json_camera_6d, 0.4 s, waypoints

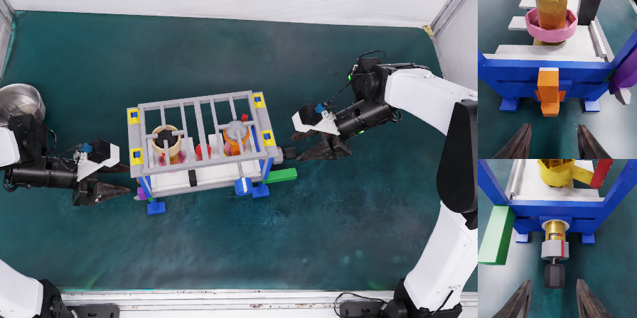R 129 -25 749, -78 41 48, -18 -87 45, 48. L -235 42 721, 82 13 56, 17 88 -45, 44. Camera 724, 5 -44 -90
{"right": {"position": [0.129, -0.025, 0.749], "rotation": [-0.600, -0.269, -0.754, -0.179, -0.873, 0.454], "gripper": 0.048}, "left": {"position": [-0.235, 0.042, 0.721], "rotation": [0.548, -0.465, -0.695, 0.171, 0.876, -0.451], "gripper": 0.044}}

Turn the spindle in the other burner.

{"right": {"position": [0.131, -0.028, 0.743], "rotation": [-0.596, -0.262, -0.759, -0.174, -0.881, 0.440], "gripper": 0.049}, "left": {"position": [-0.237, 0.040, 0.719], "rotation": [0.543, -0.464, -0.700, 0.184, 0.879, -0.440], "gripper": 0.045}}
